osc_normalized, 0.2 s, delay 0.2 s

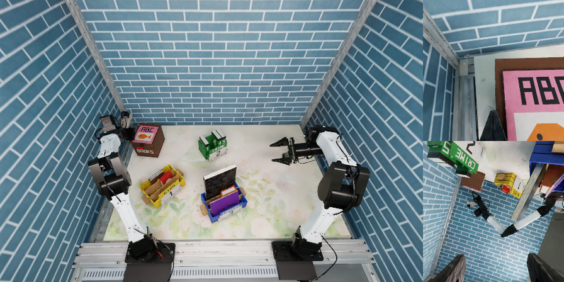R 341 -224 255, 12 93 -35, -94 0 -34, 64. L 571 491 153, 78 -10 -61, -14 -99 -1, 0. Camera -130 60 895, 65 -1 -76, -1 -100 1

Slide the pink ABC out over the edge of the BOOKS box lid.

[0.000, 0.000, 0.000, 0.000, 0.000, 0.000, -0.40, 0.001, 0.000, 0.006, 0.000, 0.000, 0.000, 1.00]
